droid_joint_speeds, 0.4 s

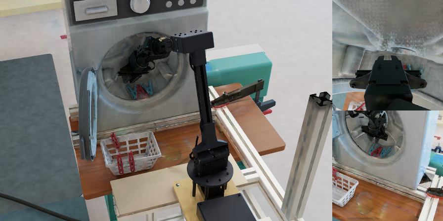R joints 6 24 9 33 30 -28, 428 90 148, 46 33 -82, 21 -94 -26, 13. Camera -645 296 915, 74 -22 -63, -29 -96 0

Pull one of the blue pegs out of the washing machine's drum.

[0.04, 0.10, 0.02, 0.09, -0.10, -0.08, 0.75]
